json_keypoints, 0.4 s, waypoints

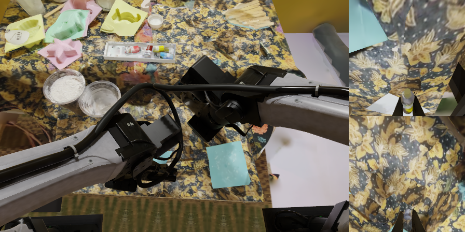R 260 -46 47, 16 16 -97, 70 -71 0, 9. L 155 153 31, 4 25 -97, -98 17 1, 10. Camera 71 40 562, 39 -3 -92, -3 -100 2
{"right": {"points": [241.4, -65.5, 163.9, 250.1, -35.7, 47.1, 270.8, -56.6, 47.0]}, "left": {"points": [150.7, 122.5, 146.8, 140.3, 155.2, 30.9, 169.8, 150.0, 30.6]}}

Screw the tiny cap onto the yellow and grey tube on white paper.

{"right": {"points": [186.2, -87.6, 176.1, 218.5, -29.9, 75.3, 236.7, -45.7, 74.9]}, "left": {"points": [149.7, 124.3, 129.8, 140.6, 156.4, 13.8, 166.0, 152.5, 13.6]}}
